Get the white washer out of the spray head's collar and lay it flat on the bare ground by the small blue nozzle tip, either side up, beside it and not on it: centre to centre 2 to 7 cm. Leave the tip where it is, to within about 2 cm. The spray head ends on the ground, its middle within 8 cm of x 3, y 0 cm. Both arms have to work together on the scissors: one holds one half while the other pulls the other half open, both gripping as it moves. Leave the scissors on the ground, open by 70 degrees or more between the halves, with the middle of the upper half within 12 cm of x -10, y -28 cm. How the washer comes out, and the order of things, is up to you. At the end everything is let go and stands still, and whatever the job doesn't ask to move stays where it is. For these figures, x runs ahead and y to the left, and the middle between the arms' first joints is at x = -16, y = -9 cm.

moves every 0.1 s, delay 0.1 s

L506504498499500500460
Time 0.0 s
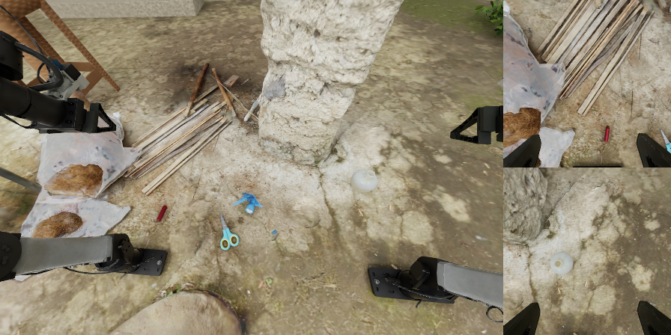C558 R618581318503588548600501492092 L395583335505589545600497495093

L513507496497501501460
L524513493495502501480
L532515491495502502500
L527513491495500502500
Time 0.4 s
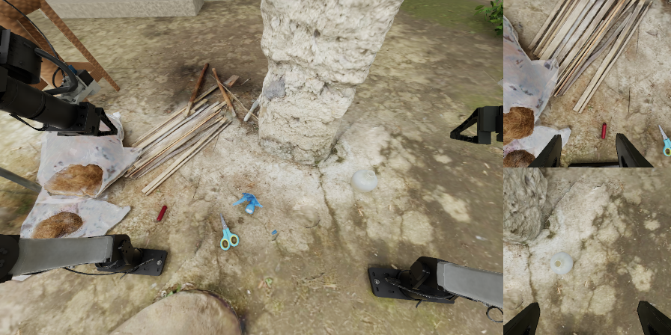C558 R618581318503588548600501492092 L400587334506592539600497492053

L526510490496499502500
L527511489496498503500
L533515487495499503500
L522510491497498502500
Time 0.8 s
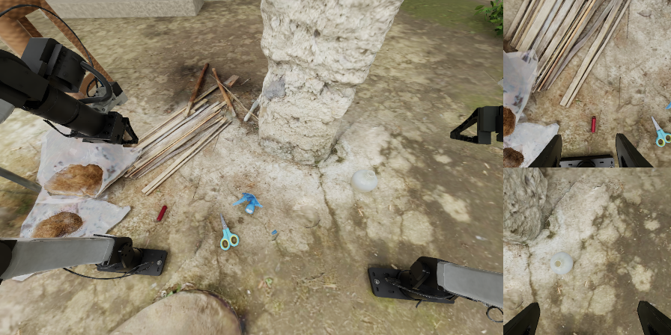C558 R618581318503588548600501492092 L412593331506595532599498488053

L521511492496497502500
L525514492495498502500
L533519490493500502500
L523515493494499502500
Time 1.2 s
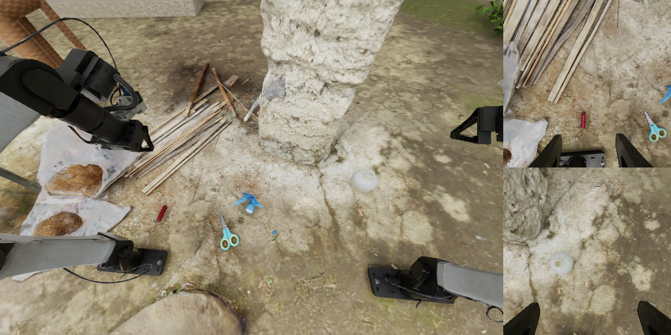C558 R618581318503588548600501492092 L421597328505596526599499486053

L523515493495498502500
L527516492495499503500
L534520490493500503500
L524515494495499502500
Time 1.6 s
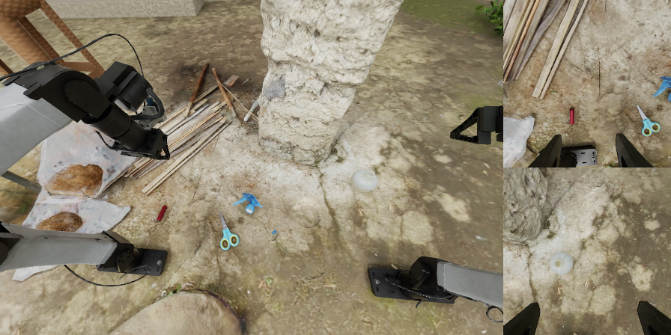C558 R618581318503588548600501492092 L431603325503598519599500483053

L524515494495498502500
L528515493495499502500
L536519492494501502500
L527513496496500501500
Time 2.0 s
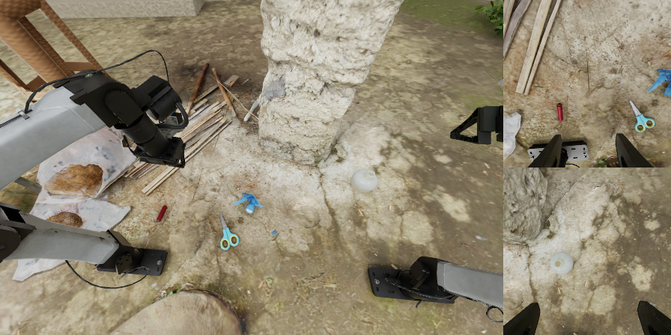C558 R618581318503588548600501492092 L438608322501599512598502482053

L529511496496500499500
L534511495496500499500
L543514494495501498500
L535508497497500497500
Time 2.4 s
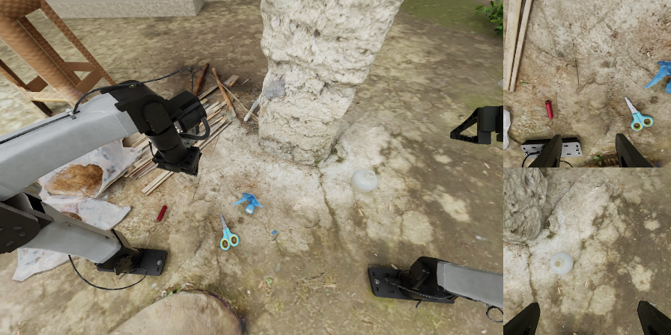C558 R618581318503588548600501492092 L447616319495600503598506479053

L535506497497500497500
L539506496496501497500
L545511494495502497500
L534508495496501497500
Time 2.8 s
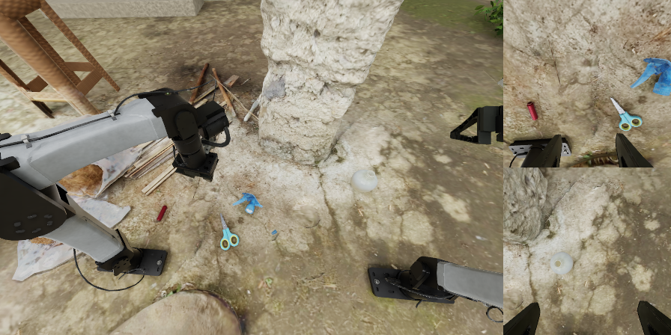C558 R618581318503588548600501492092 L457621317493600497597506477053

L535508494495500497500
L540508495495501497500
L546513492494502498500
L535510492495501498500
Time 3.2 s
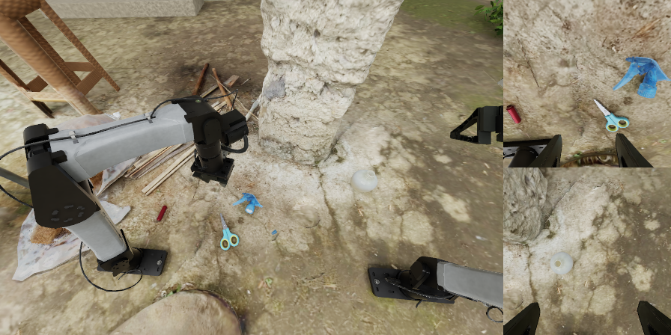C558 R618581318503588548600501492092 L468627315493599491597505475053

L533510491495501498500
L536510492494501497500
L540515490493502498500
L531513489494501499500
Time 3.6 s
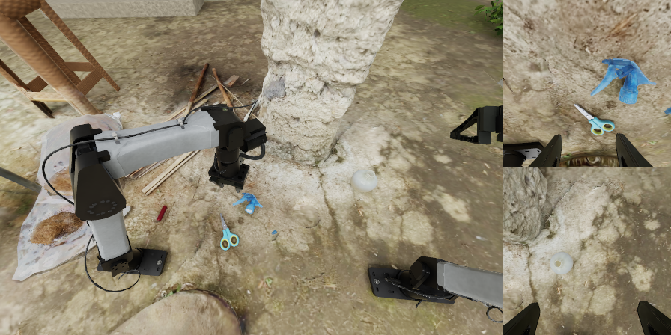C558 R618581318503588548600501492092 L478632313492599485596504472053

L525513490496500498500
L522511492497500497500
L521511493498500497500
L521512494498500497500
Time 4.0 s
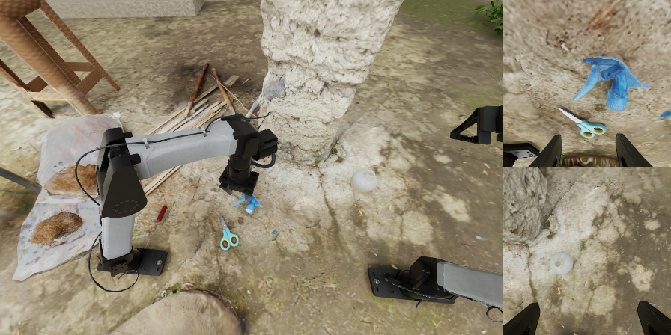C558 R618581318503588548600501492092 L483638309489597480596505471053

L519510495499500497500
L517505497500500497500
L515504498500500497500
L514504498500500496500
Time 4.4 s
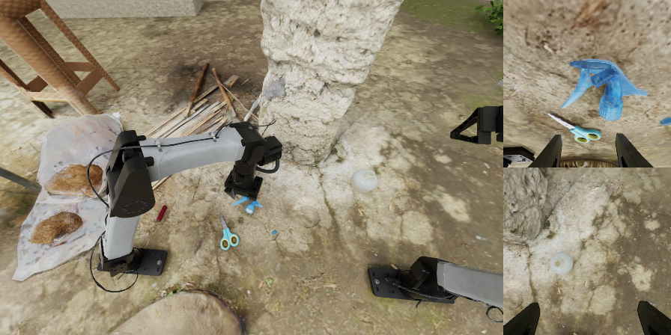C558 R618581318503588548600501492092 L485642308488597478596505471053

L514506498500500496500
L512507496
L509509495
L507508495
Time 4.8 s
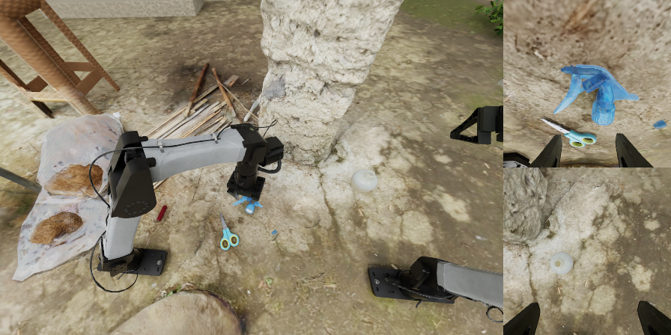C558 R618581318503588548600501492092 L487643308491597479596502471053

L504507495
L504506495
L504506495
L504506495
L504505495
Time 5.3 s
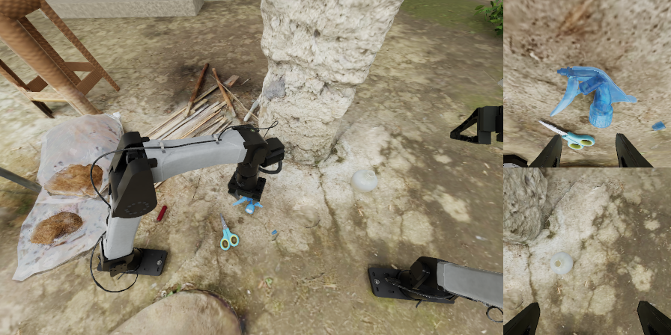C558 R618581318503588548600501492092 L488644308492597479596502471053

L503504496
L502502498
hold
hold
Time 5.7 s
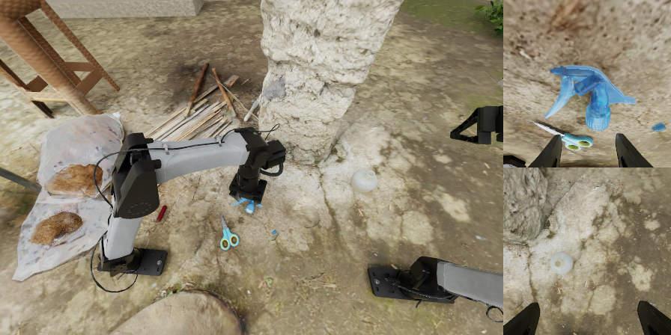C558 R618581318503588548600501492092 L489646307491597478596502471053

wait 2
L503504498501501500500
L506508495501502500500
L504513493
L501516493
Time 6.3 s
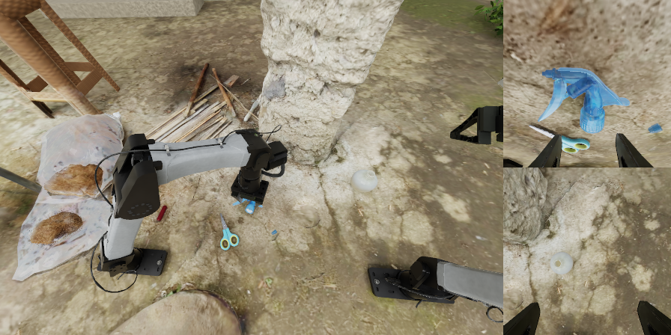C558 R618581318503588548600501492092 L490646306493597479596501470053

L498515495500501502500
L497512496
L497508497
L497508498
